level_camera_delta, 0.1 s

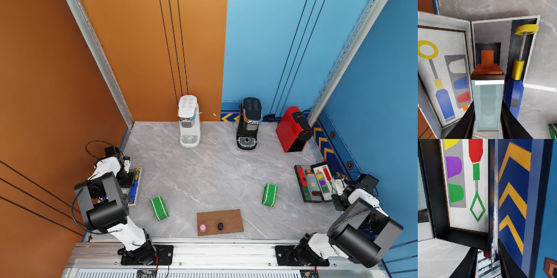R 600 826 318, 38 89 24, 92 -39 -3, 32. L -408 829 403, -18 98 7, 98 18 6, 37. Camera 877, 0 76 64, 100 0 0

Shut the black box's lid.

R500500500500500500468 L500500500500500500463
